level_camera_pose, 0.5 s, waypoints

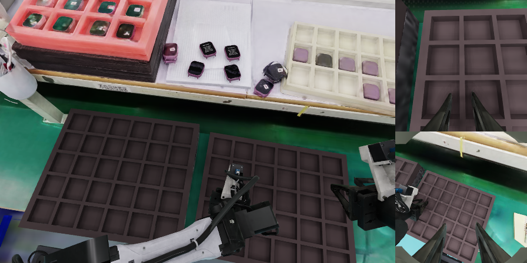R 310 451 75, -12 82 56, 98 1 20, 50. L 89 658 94, 10 81 57, 98 1 -19, 32. Camera 699, 0 92 40, 100 0 0
R578613269488582556598501520050 L522664274510581557598501481032

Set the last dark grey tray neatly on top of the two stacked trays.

R577613269488582556598501520050 L522659274511581557598500481000
